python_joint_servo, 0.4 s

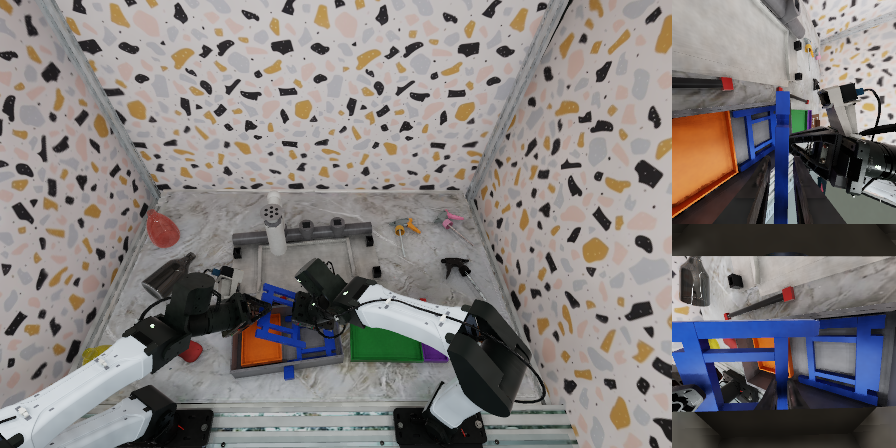R joints 51 89 58 -26 -12 59, 212 20 113, 17 55 -82, -2 -83 -56, 12. L joints -30 55 27 -9 25 -57, 216 94 153, 41 -74 -53, 1 -58 81, 23. Camera -128 -58 873, 64 -2 -77, -1 -100 1
right.servo_j([0.897, 1.552, 1.006, -0.451, -0.217, 1.034])
right.gripper.move(0.012)
left.servo_j([-0.523, 0.954, 0.467, -0.153, 0.442, -0.988])
left.gripper.move(0.023)

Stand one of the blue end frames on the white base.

right.servo_j([0.896, 1.551, 1.004, -0.451, -0.214, 1.031])
right.gripper.move(0.034)
left.servo_j([-0.527, 0.957, 0.470, -0.151, 0.441, -0.987])
left.gripper.move(0.000)
